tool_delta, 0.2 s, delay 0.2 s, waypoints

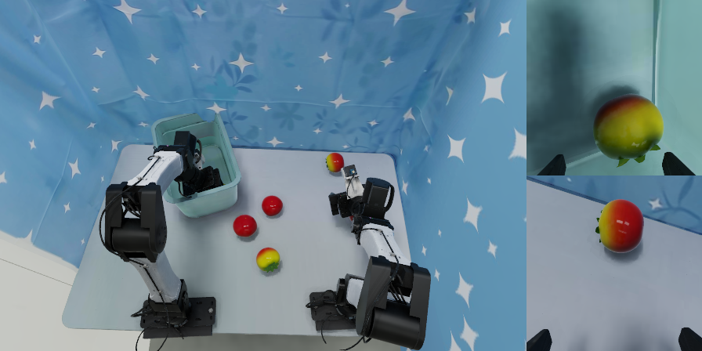R 245 833 446, -7 63 77, 97 -15 21, 95. L -181 849 462, 32 94 11, 92 -34 20, 72. Camera 915, -2 85 52, 100 2 0

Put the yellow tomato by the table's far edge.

R499500500500499501500 L511506530501506501499
